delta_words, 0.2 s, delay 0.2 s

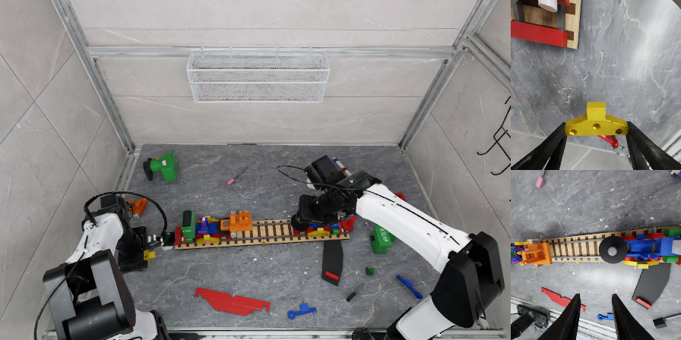R 147 718 420, -29 93 24, 96 30 0, 39. L -328 820 347, 3 100 8, 24 7 -97, 72. Camera 888, 1 77 64, 100 -1 0

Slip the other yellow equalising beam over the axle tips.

R right 0 tipaway 0 open 1 L left 1 up 2 away 2 tipaway 1 close 11
